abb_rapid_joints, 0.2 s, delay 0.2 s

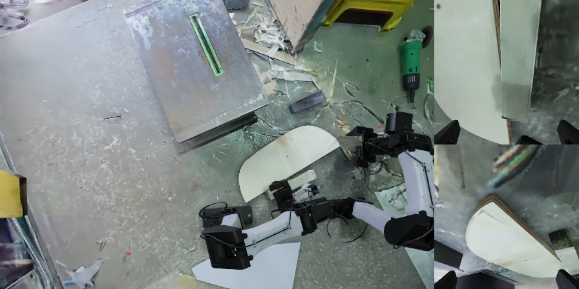R joints -15 82 62 -71 -21 87, 236 -231 117, 7 35 -93, -98 21 1, 94. L joints -79 77 53 -66 -15 -10, 82 32 89, 26 4 -96, -90 -34 -26, 95. Camera 192 263 1072, 10 -1 -100, -7 -100 0
T_ROB_R: MoveAbsJ [-15.0,82.2,62.0,-71.3,-20.7,86.9], vmax, fine, tool0;
T_ROB_R: g_MoveTo 94.2;
T_ROB_L: MoveAbsJ [-79.4,76.6,52.6,-65.6,-15.1,-10.2], vmax, fine, tool0;
T_ROB_L: g_MoveTo 94.6;

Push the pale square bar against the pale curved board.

T_ROB_R: g_MoveTo 94.6;
T_ROB_L: MoveAbsJ [-80.0,74.4,51.9,-66.4,-17.0,-11.6], vmax, fine, tool0;
